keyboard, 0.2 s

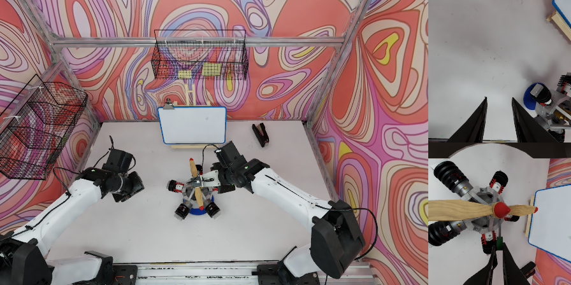R -6 711 415, -46 81 37, -18 -50 85, 9. L -291 754 393, 10 93 36, 85 -27 46, 37. Camera 881, 0 77 64, 100 0 0

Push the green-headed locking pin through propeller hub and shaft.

R> a1 x9 L> x1
